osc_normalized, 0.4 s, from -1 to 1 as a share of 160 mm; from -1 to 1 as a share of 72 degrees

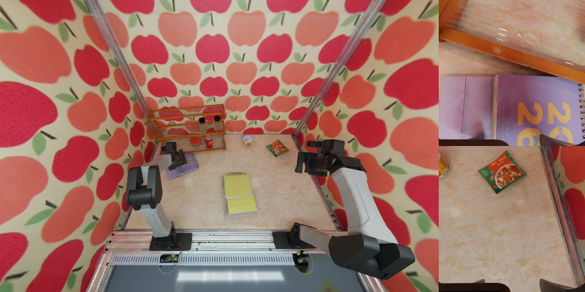R 267 -372 200, 55 -9 -83, -17 -98 0, 74. L 422 334 24, 52 12 -85, 40 -91 12, 74. Camera -58 62 799, 65 0 -76, -1 -100 -1

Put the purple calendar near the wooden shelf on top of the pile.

[0.000, 0.000, 0.000, 0.000, 0.000, 0.000, -1.00, -0.104, -0.209, 0.002, -0.025, 0.059, -0.011, -0.99]
